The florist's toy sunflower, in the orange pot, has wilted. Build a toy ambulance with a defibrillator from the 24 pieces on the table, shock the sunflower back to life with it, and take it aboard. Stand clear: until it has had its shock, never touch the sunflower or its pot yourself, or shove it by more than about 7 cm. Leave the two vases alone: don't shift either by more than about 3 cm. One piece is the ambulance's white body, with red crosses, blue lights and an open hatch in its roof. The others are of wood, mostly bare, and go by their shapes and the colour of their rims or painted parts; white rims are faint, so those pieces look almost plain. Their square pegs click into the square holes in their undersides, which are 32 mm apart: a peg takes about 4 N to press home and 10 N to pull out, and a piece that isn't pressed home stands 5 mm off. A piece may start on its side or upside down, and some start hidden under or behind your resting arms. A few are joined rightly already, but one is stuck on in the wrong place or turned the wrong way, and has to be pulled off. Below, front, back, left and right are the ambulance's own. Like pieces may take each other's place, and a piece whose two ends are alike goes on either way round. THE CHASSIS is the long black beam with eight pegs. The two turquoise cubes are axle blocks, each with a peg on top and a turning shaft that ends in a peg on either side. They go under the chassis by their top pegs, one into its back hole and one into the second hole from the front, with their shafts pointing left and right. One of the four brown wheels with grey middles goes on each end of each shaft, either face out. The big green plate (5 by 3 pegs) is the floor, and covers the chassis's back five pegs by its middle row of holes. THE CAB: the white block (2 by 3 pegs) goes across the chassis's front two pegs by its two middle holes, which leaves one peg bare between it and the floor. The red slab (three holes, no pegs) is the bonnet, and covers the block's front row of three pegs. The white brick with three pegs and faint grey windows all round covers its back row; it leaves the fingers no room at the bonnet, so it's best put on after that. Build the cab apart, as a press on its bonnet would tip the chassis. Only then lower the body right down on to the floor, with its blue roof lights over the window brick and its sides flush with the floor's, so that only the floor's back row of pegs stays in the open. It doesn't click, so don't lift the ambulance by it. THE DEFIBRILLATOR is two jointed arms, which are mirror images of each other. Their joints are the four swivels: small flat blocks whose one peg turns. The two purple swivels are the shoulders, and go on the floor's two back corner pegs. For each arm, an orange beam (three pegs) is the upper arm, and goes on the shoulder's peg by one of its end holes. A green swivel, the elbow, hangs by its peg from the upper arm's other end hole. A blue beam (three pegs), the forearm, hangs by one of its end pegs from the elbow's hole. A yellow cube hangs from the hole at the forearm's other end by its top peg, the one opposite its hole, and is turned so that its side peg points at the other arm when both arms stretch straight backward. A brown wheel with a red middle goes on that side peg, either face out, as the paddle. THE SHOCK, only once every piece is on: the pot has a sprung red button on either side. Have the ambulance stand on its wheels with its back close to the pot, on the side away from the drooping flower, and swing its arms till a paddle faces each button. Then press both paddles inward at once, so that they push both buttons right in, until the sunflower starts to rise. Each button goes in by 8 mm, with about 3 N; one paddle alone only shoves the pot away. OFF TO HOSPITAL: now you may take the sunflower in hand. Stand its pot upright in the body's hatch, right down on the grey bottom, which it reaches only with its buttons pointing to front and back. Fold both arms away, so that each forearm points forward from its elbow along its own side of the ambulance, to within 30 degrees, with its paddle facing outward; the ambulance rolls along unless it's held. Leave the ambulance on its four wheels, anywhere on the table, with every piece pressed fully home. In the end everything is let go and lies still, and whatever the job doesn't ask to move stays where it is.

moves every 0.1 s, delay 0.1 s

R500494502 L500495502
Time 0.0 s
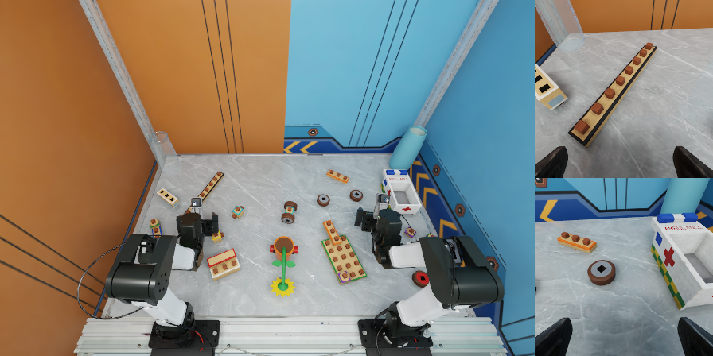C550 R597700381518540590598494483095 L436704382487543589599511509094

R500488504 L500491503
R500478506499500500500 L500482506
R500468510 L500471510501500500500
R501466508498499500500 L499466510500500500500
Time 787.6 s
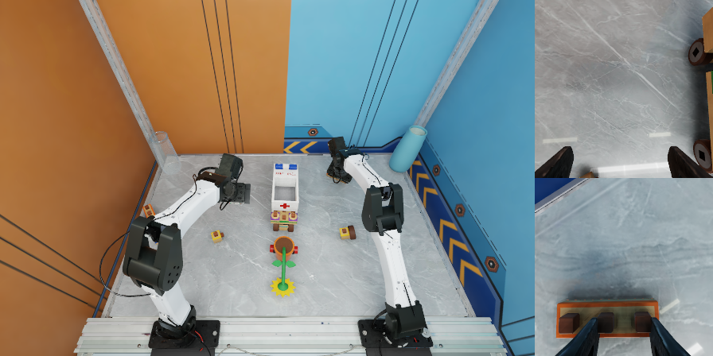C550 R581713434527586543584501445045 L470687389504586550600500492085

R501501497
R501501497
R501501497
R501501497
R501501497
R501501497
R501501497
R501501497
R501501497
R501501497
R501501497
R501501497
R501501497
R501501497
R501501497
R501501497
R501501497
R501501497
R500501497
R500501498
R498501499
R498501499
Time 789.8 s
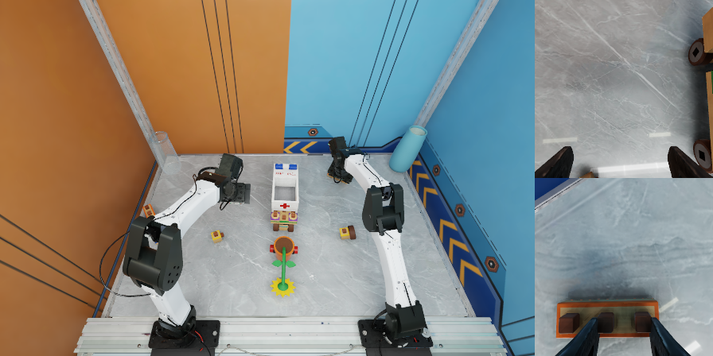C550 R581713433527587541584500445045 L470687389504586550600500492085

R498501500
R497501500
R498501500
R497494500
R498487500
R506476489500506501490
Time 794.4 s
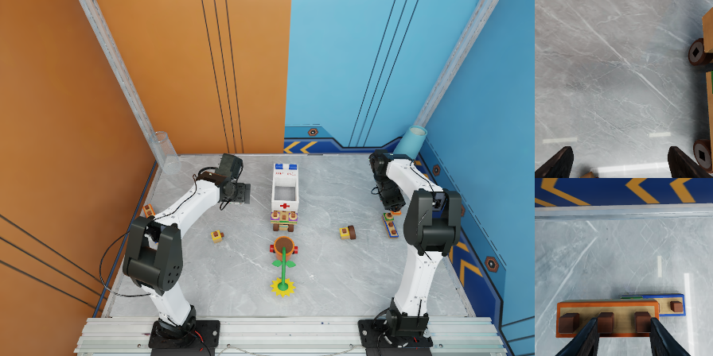C550 R616697383551586500500499400045 L470687389504586550600500492085

hold
hold
R499504501
R498506502501500500490
R498508503
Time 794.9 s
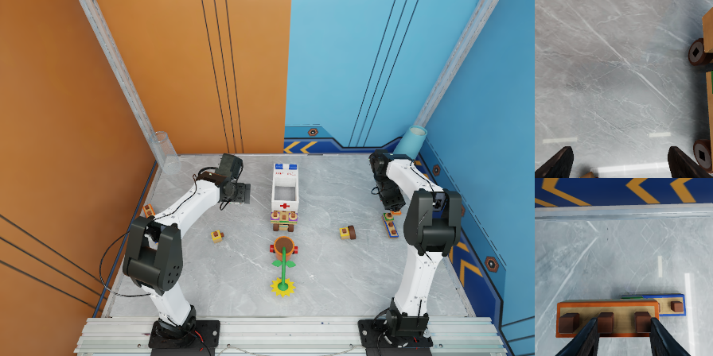C550 R616697383551586500500500400045 L470687389504586550600500492085

R498507504502500500490
R498508504
R498510504
R498509504501500499490
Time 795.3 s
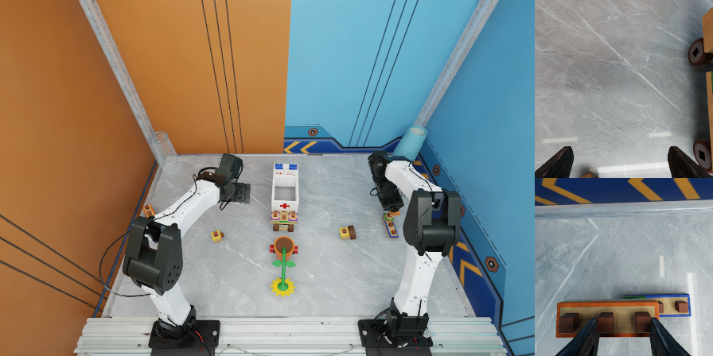C550 R616699384551586501501501400045 L470687389504586550600500492085

R498508503
R499507502
R500506501
R500506501
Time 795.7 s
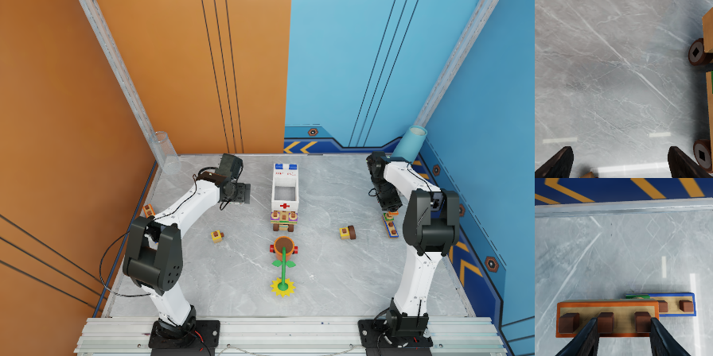C550 R615699384551586503501503400045 L470687389504586550600500492085

R500506501
R500506500
R500506500
R500506500
R500506500
R500506500
R500506500
R500506500
R500506500
R500505500
R500505500
R500502500
hold
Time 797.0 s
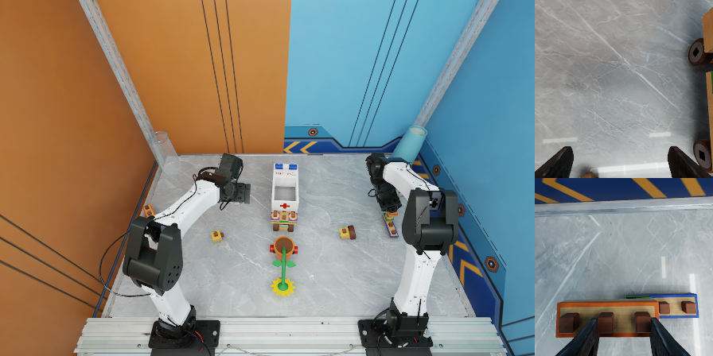C550 R615701384551586502501502400045 L470687389504586550600500492085

hold
R499500500
R498500500501499501490
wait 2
R498498501
R498497501
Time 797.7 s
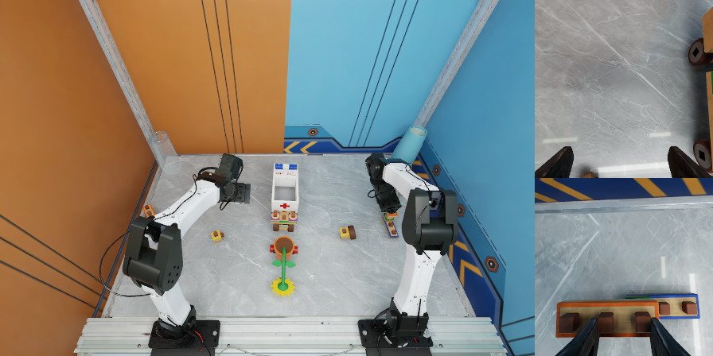C550 R615702384551586502501502400045 L470687389504586550600500492085

R498497500
R499497500
R499497500
R499497500
R499497500
R499497500
R499497500
R499497500
R499497500
R499497500
R499497500
R499497500
